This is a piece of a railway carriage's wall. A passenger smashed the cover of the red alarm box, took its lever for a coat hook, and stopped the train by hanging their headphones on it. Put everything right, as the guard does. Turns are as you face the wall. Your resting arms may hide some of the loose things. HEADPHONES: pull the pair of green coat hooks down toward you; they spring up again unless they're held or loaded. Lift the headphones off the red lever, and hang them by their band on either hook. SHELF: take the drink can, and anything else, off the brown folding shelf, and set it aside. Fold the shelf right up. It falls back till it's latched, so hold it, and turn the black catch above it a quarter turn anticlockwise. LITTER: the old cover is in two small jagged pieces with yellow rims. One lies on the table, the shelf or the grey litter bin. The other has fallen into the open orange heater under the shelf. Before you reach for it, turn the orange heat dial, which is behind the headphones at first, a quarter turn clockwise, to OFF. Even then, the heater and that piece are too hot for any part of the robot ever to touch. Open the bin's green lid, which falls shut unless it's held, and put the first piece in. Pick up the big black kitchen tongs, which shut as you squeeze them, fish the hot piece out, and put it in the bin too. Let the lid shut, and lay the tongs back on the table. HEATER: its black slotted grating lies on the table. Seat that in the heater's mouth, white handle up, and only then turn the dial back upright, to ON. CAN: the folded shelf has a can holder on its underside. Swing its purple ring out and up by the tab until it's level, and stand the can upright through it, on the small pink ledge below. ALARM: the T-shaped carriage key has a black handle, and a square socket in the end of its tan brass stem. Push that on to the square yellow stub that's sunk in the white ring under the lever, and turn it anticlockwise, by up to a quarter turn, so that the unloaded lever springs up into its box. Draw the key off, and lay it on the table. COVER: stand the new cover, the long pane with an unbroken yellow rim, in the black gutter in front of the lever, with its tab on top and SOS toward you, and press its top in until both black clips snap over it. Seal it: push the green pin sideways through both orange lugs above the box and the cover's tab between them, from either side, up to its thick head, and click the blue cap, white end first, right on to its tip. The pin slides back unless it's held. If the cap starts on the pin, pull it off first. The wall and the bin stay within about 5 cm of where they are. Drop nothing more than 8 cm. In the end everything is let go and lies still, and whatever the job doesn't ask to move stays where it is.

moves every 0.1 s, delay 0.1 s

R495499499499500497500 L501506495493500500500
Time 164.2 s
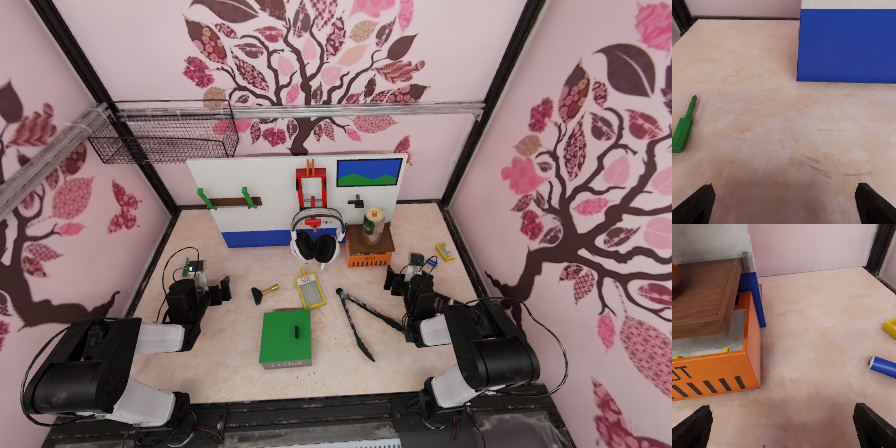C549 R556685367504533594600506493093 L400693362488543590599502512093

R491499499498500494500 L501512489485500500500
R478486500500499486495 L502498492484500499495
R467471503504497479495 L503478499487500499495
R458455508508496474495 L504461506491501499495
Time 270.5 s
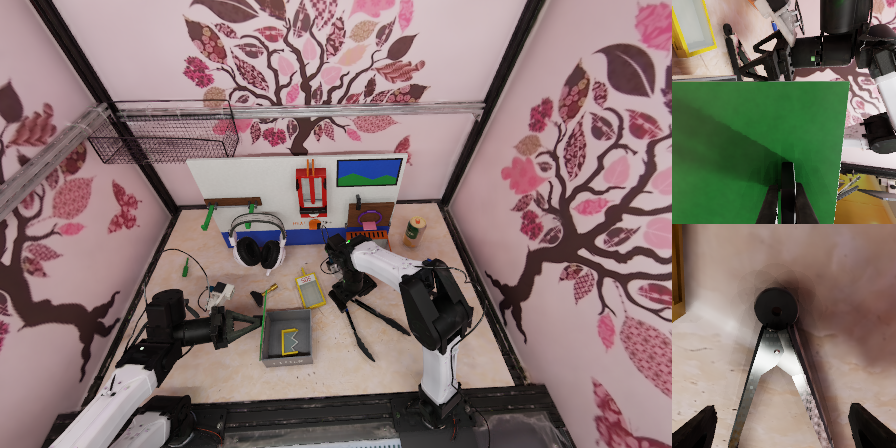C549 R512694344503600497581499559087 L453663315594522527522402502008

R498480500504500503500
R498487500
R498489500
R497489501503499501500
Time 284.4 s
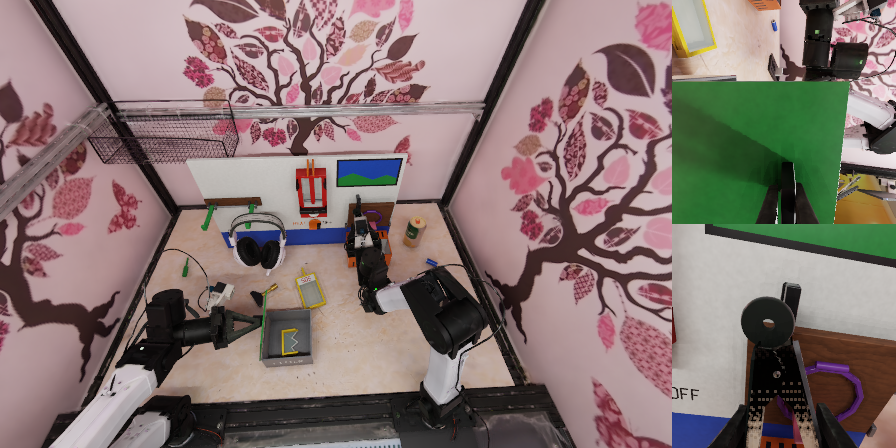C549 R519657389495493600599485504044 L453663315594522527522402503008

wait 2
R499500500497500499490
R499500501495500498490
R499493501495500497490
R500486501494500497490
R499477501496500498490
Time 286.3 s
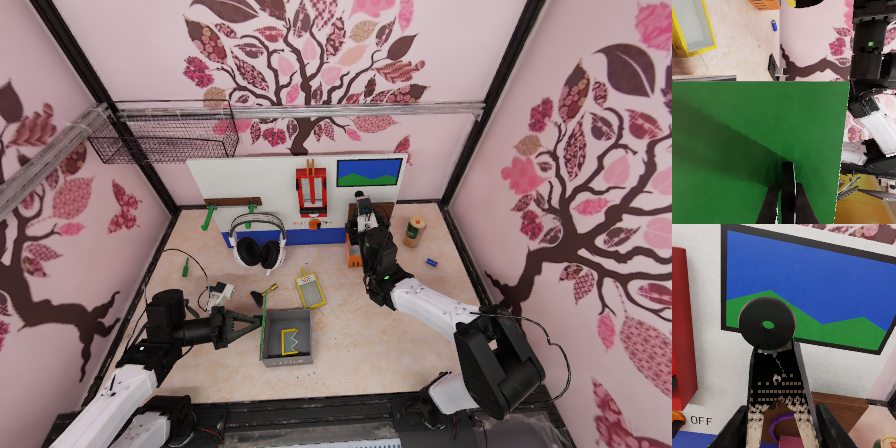C549 R519633381494498600598483506044 L453663315594522527522402503008

R477490439499478499490
R468494441499470499490
R459495442499463500490
R454495442499460500490
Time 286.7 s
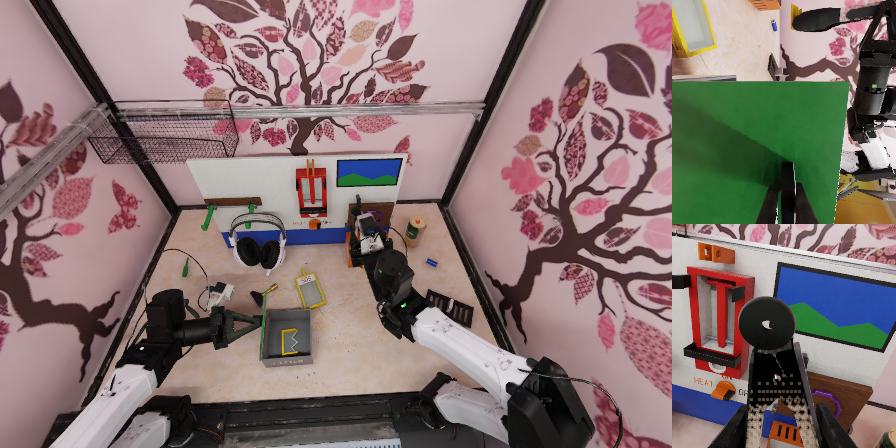C549 R514629362474498596595483526044 L453663315594522527522402503008

R452495440499458501490
R451494438500457501490
R452493436501456501490
R453493435502456501490
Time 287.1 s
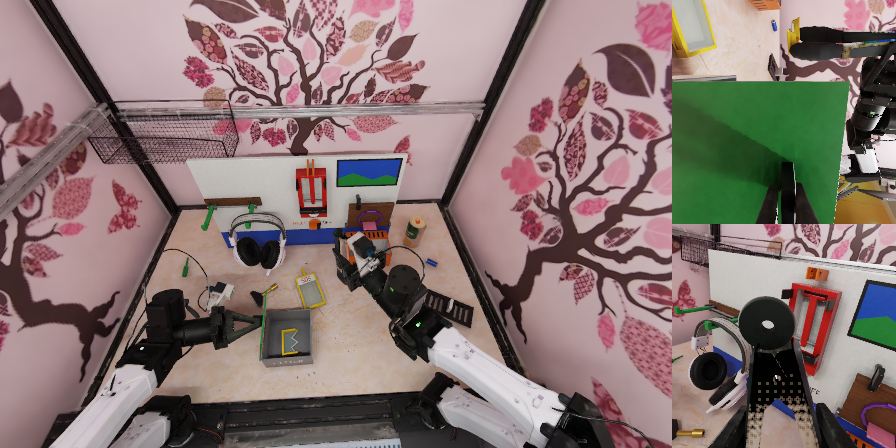C549 R502628345439498579578485560044 L453663315594522527522402503008

R455492433502456502490
R456490432503456502490
R459486432504456503490
R461486439505462504490
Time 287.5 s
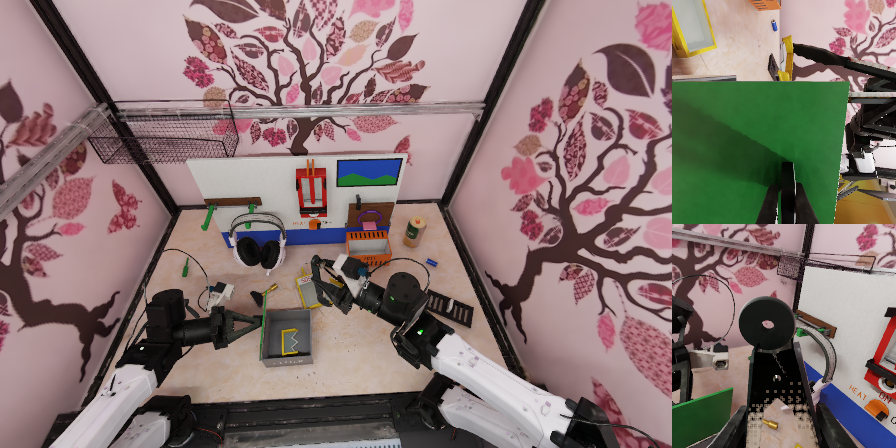C549 R489628327412498547547486587043 L453663315594522527522402503008

R461486447505467505490
R464487461505477506490
R467487474505485506490
R473489486504493505490
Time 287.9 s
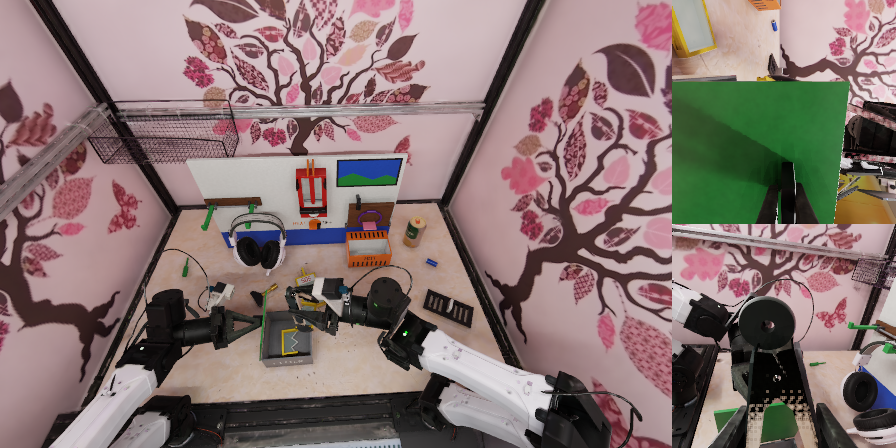C549 R477632312401499516516488598043 L453663315594522527522402503008

R477491493503497504490
R486484498504500505490
R493477501505501506490
R498471502506502507490
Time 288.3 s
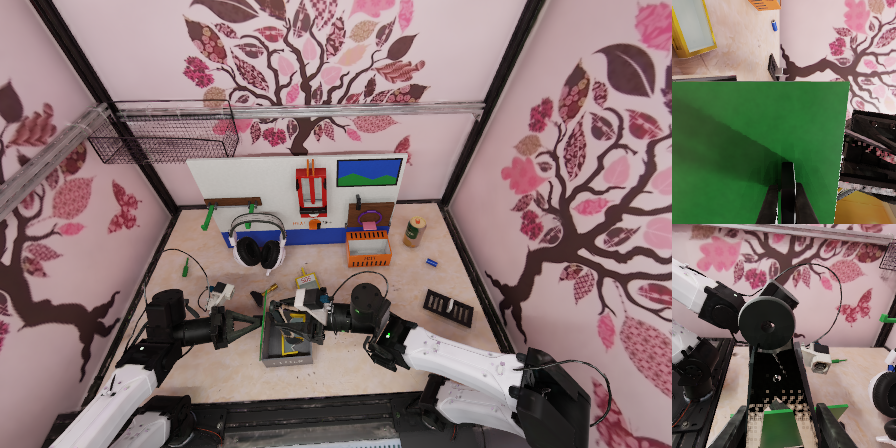C549 R470638309401503510510491599043 L453663315594522527522402503008

R499470501506501507490
R499471501506501507490
R499472500506501507490
R500476500505501506490
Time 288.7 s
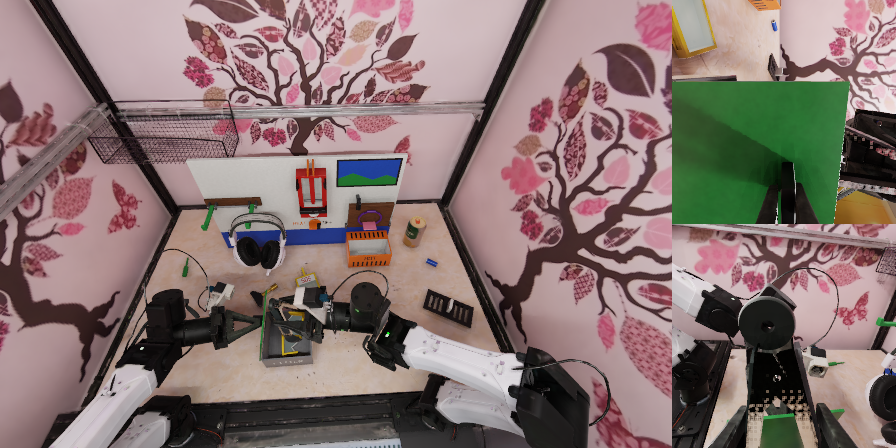C549 R469636310401501511511489599043 L453663315594522527522402503008

R501485499503500504490
R502492499
R501496499
R501498500
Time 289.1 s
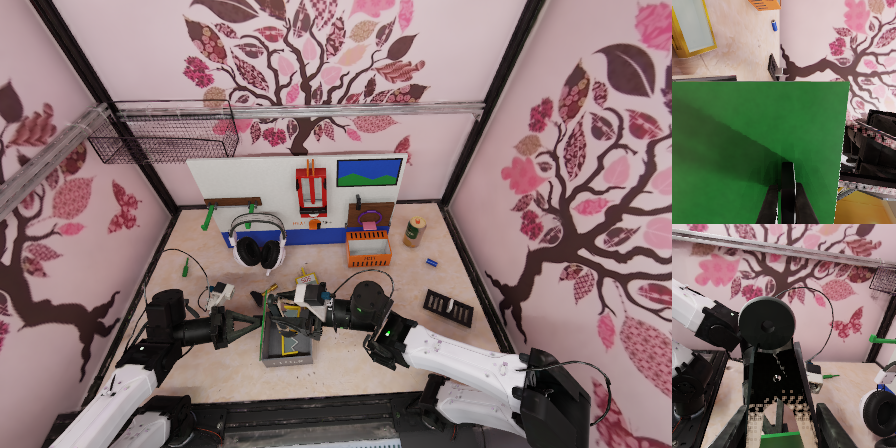C549 R469631310401496511512487598043 L453663315594522527522402503008

hold
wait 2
R498500500502500502490
R495499500503500504490
R492506499503500504490
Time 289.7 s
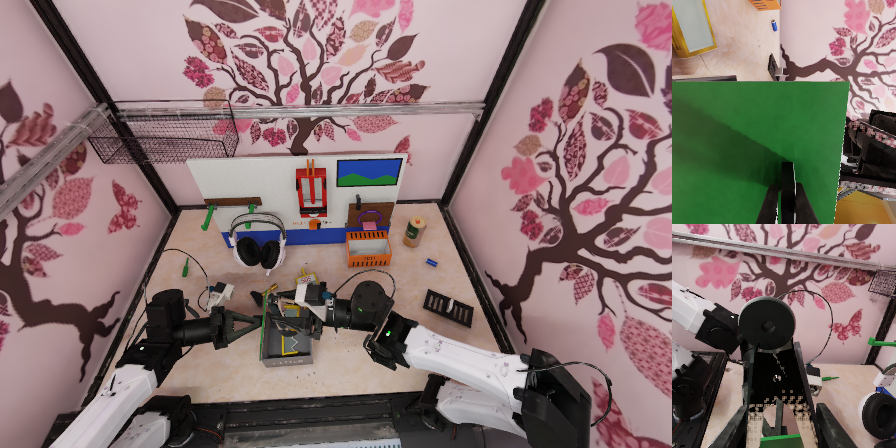C549 R469630309401494511512486598043 L453663315594522527522402503008

R488516499
R490527500
R493534501
R497540502
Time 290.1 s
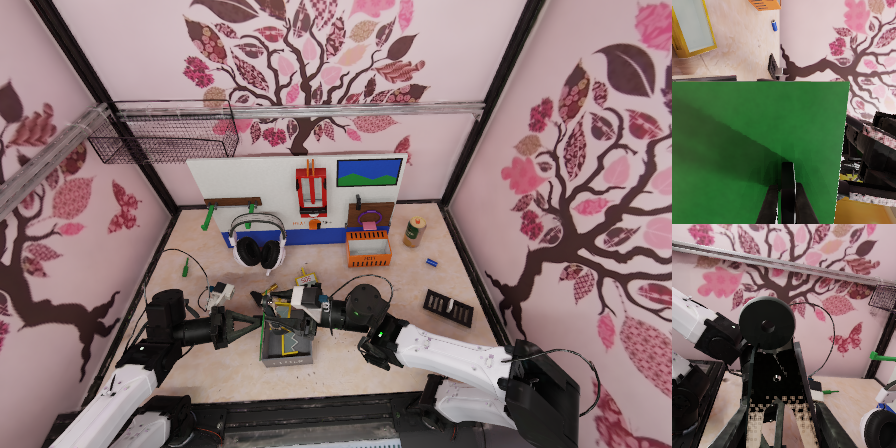C549 R466630309401489510512483598043 L453663315594522527522402503008

R498541501499501498490
R499543501497501495490
R500545500496501493490
R501534499496501494490
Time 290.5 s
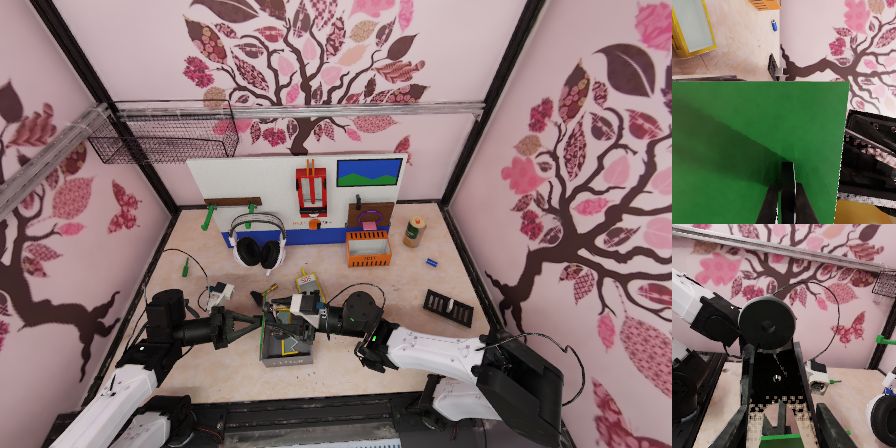C549 R465640310401491511512485598043 L453663315594522527522402503008

R501527499497501495490
R501521499498501496514
R501521499498500496505
R501522499497500496500
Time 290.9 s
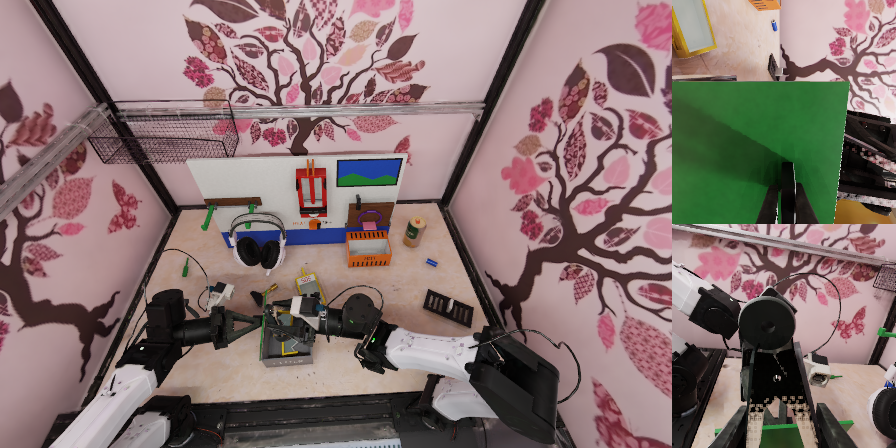C549 R465641310401491511512485598048 L453663315594522527522402503008

R500525499496500494500
R500525499496500493500
R500519499497500495500
R500513499498500496500
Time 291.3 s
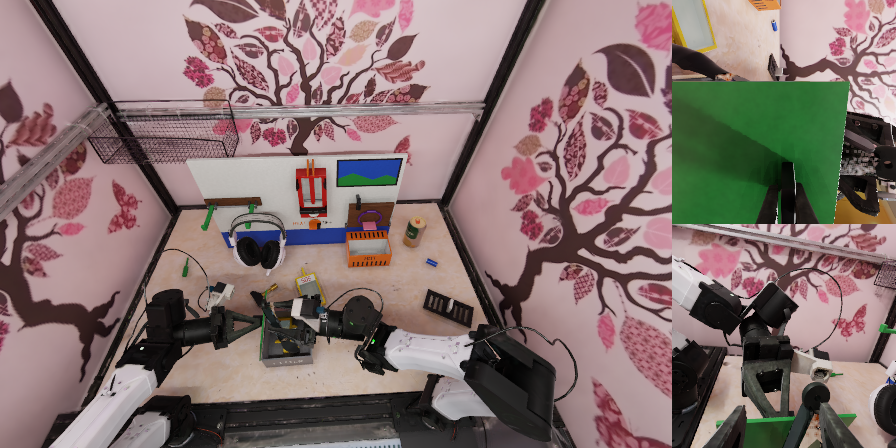C549 R466644309401492511512485598048 L453663315594522527522402503008

R499511500496500494475
R499508501495500492475
R500498501495500493464
R502483500496500495476
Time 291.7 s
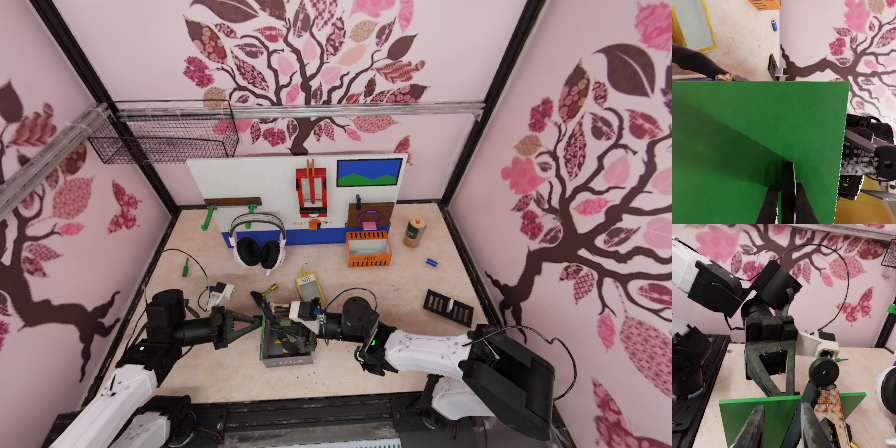C549 R466650309401501511511489599016 L453663315594522527522402503008

R504461501499500500492
R506450501
R507448501503500505500
R506450501505500507500
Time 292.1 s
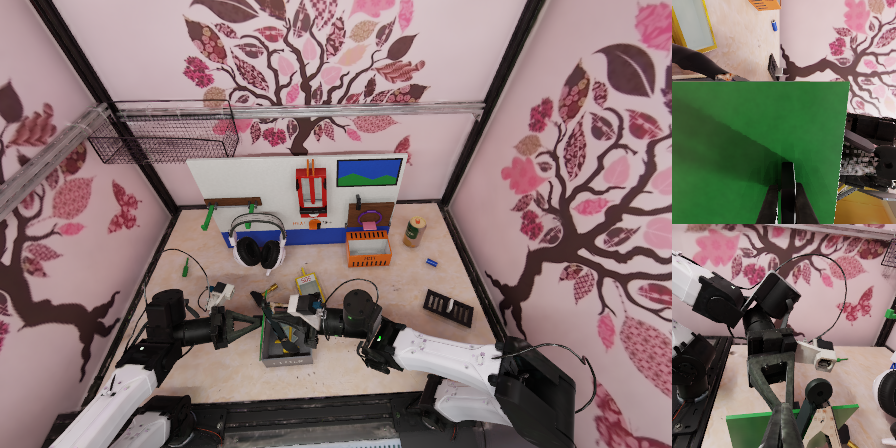C549 R467641309401502511511489599000 L453663315594522527522402503008

R505467502504500505500
R503478501502500503500
R502484501
R502483500502499503500
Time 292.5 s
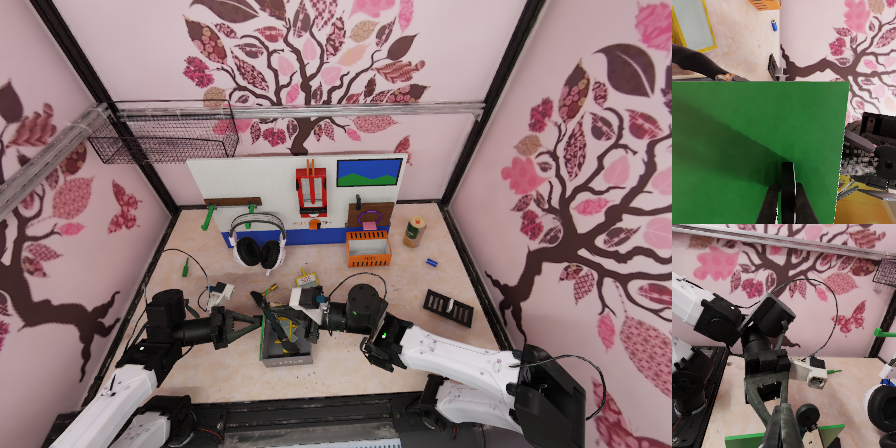C549 R468635309401499512512488599000 L453663315594522527522402503008

R502481500502499503500
R502481500502499504500
R502483500502499503500
R501490499502499502500
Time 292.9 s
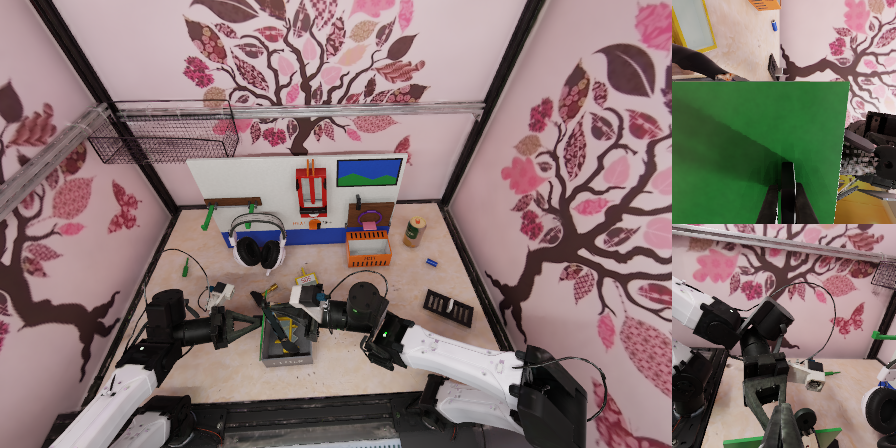C549 R468632309401498512512487598000 L453663315594522527522402503008

R500496499
hold
hold
hold
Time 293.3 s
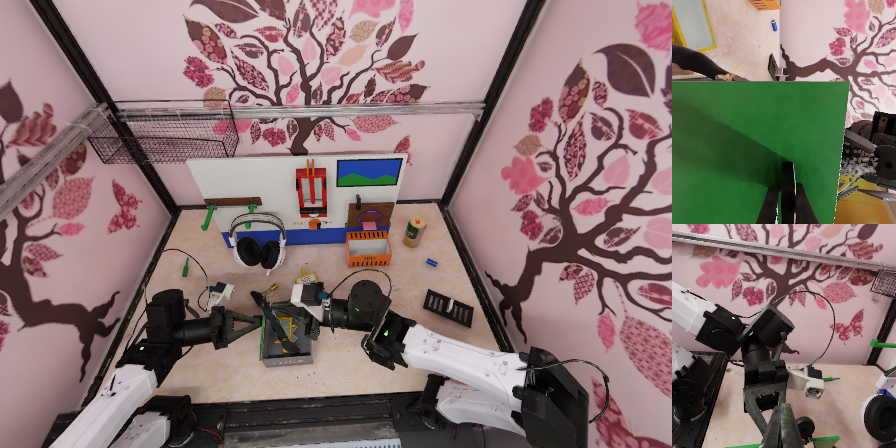C549 R468630309401496511512486598000 L453663315594522527522402503008

R499512503497498495514
R499523506494495491509
R499534511491492486522
R498541512489490483514
R498538508490490485509
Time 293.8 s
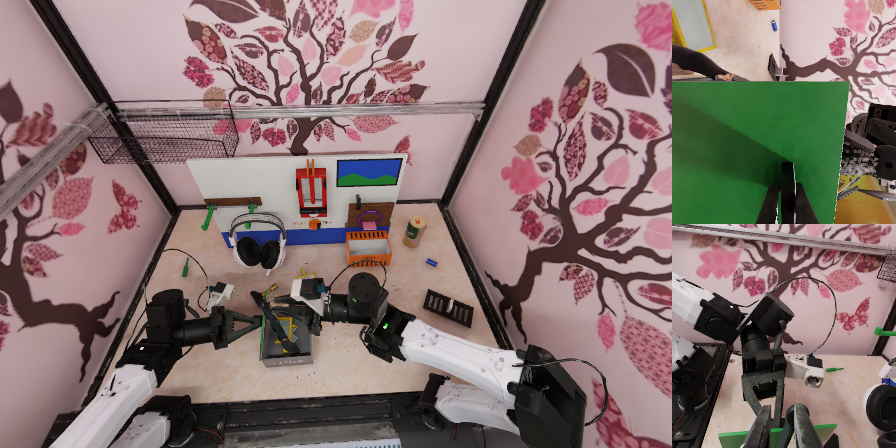C549 R468634313400504508508490599020 L453663315594522527522402503008

R498534504491489487517
R499529502493490489517
R499525503494491490509
R499522502495492492500
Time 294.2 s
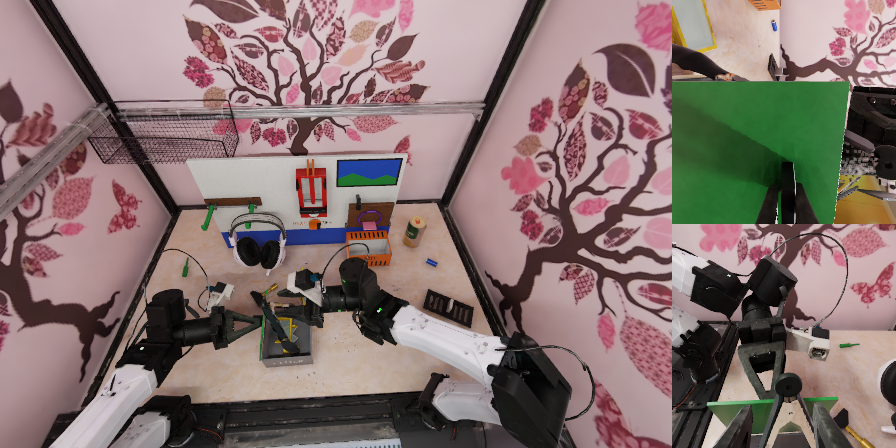C549 R468642317401516500500497600040 L453663315594522527522402503008

R499519501495493493500
R499515501497494495509
R498511503499495497509
R498508504501495498505
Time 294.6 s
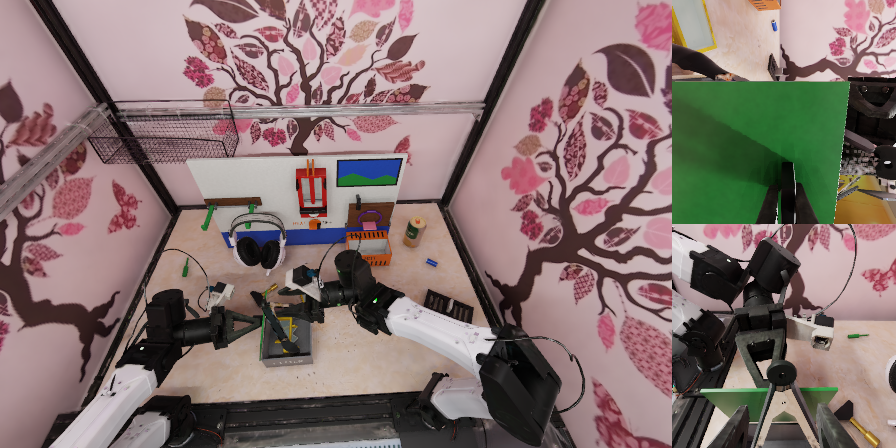C549 R468645318402520495495499600047 L453663315594522527522402503008

R497507505501495498500
R498507503500496498500
R499508500499497498500
R499509498499497498500
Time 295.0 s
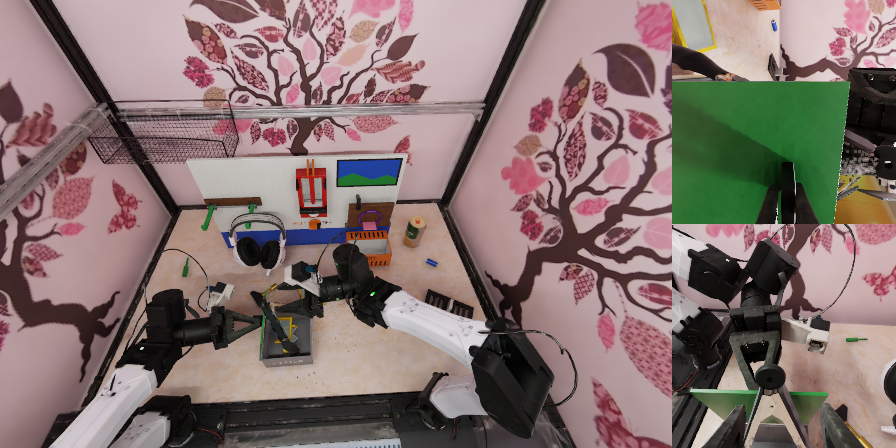C549 R467644321402520493492497600049 L453663315594522527522402503008

R499510498498498498500
R499509498498498498500
R499509499498498498500
R500508499
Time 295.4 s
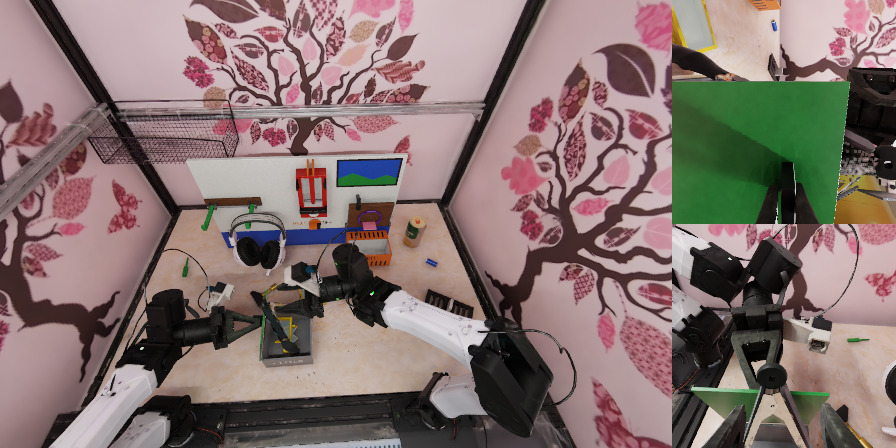C549 R467645320403521492491496600049 L453663315594522527522402503008

R500505499
R500502499
hold
hold
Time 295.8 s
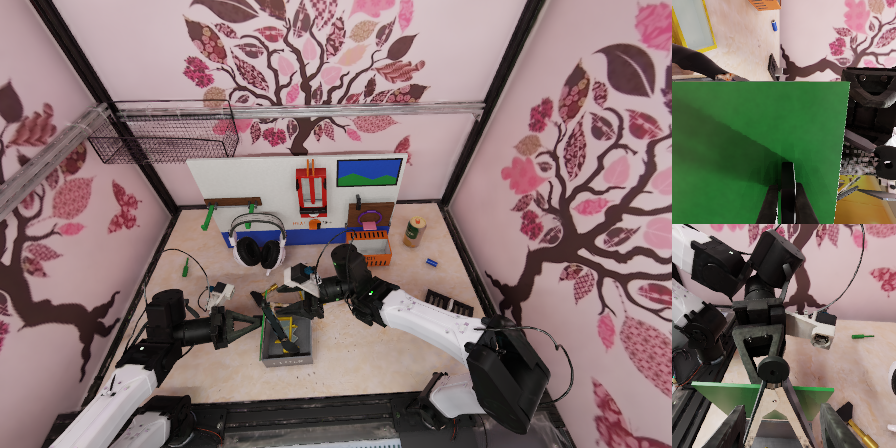C549 R467646320403522491490498599049 L453663315594522527522402503008

hold
R495499499
R490497497500501501500
R485496496
R482494496
R484493499502502502500
R486493502502503502500
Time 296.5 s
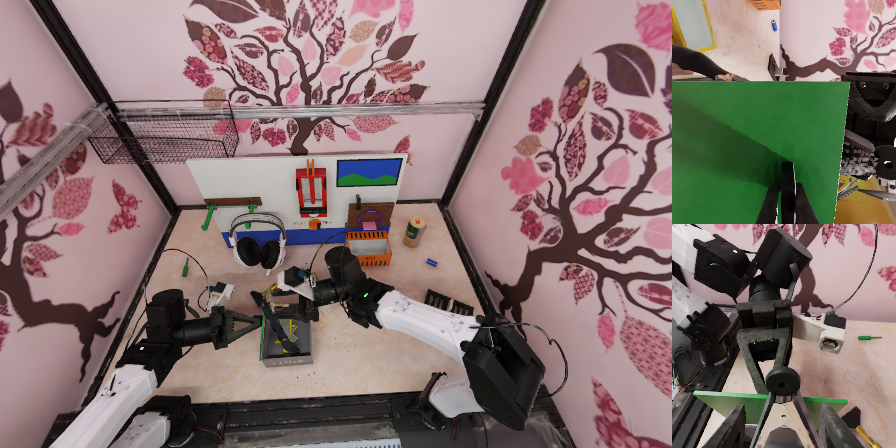C549 R463647318403523489488498599049 L453663315594522527522402503008

R488495503501503502500
R487495503501503502500
R488495503501503502500
R489496502500503502500
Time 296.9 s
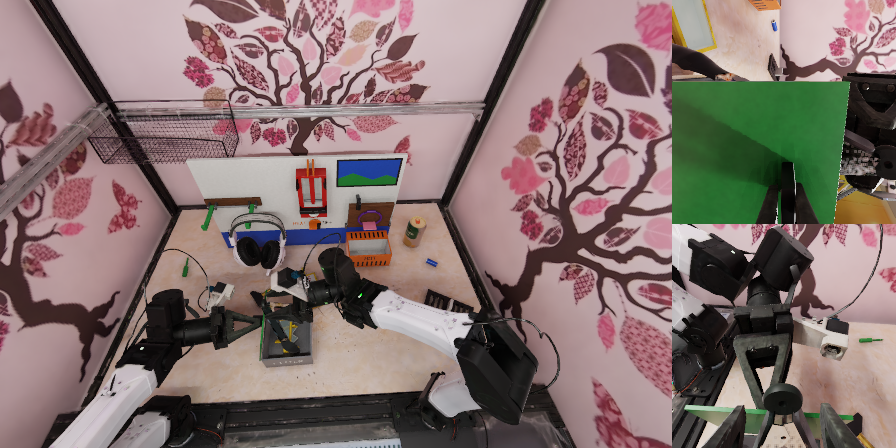C549 R460647318403523489488498599049 L453663315594522527522402503008

R489496502500503502500
R490496501
R493495502
R495493503501502502500
